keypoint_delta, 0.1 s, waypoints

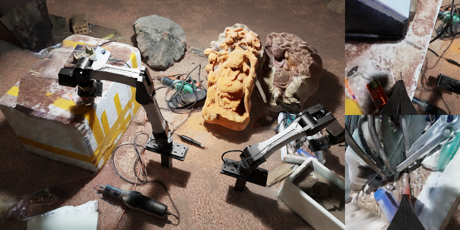R 744 1269 910, -15 90 40, 96 4 27, 0. L -363 907 951, -6 86 50, 100 7 -1, 2. Camera 1309, 0 74 67, 100 0 0

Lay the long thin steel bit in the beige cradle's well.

R501494495483501494537499510 L509461500477499500487497500
